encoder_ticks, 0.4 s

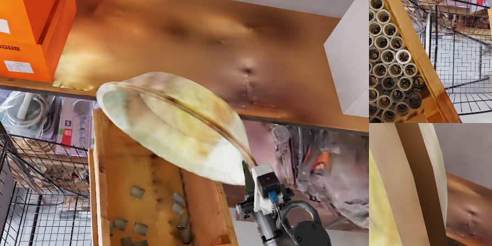R joints 29 27 21 5 20 -18, 259 -230 168, 99 17 0, 16 -94 31, 14. L joints 12 78 97 -85 7 12, 275 347 190, 43 -3 -90, -4 -100 2, 92. Camera 5 15 720, 53 -19 -83, -10 -98 16
2382,2350,2288,2111,2271,1844,14,2181,2936,3156,1083,2125,2187,92

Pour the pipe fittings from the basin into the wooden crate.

2283,2401,2369,2010,2155,1878,0,2181,2936,3156,1083,2125,2187,92
